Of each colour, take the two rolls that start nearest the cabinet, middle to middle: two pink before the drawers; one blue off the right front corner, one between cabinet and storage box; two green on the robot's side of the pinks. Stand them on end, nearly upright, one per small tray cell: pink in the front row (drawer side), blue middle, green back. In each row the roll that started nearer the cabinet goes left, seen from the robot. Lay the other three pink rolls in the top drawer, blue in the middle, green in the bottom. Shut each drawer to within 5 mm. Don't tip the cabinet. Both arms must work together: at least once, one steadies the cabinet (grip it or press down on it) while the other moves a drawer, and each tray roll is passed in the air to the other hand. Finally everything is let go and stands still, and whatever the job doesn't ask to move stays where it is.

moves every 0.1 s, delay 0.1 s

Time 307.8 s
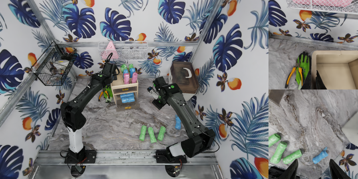C552 R545669348507595530577475559059 L450655409484557580598501519008

R536519484501521505500
R529517486501518504500
R529519487501519505500
R530520487501521505500
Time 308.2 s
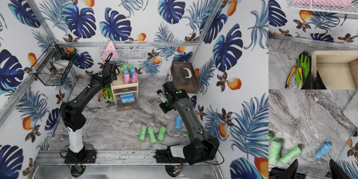C552 R556675343509596527588480543059 L450655409484557580598501519008

R526518488501519505500
R525519488501520505500
R526521488501521506500
R520517489501517504500
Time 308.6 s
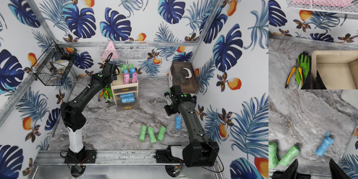C552 R566682340510597523596485524059 L450655409484557580598501519008

R521518489500519505500
R522520489500521506500
R519516490500518504500
R519518489499518504500
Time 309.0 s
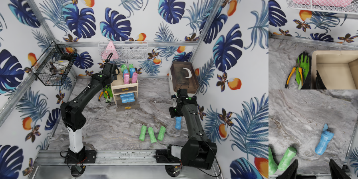C552 R574689337509598519599490504059 L450655409484557580598501519008

R516518492499517505500
R517520490498517505500
R515520491498516505500
R511518493498514504500
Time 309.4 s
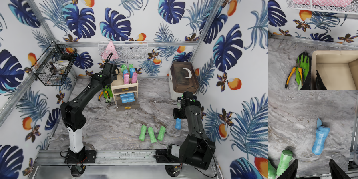C552 R579693335507598517599494489059 L450655409484557580598501519008

R510516493498513504500
R509514493498511503500
R507512493498510503500
R504510493498508502500
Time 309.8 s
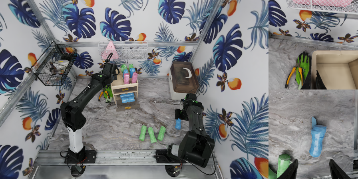C552 R583697335506599515598497479059 L450655409484557580598501519008

R504510493497508502500
R504511493497508502500
R505511492497508503500
R504510492497507502500
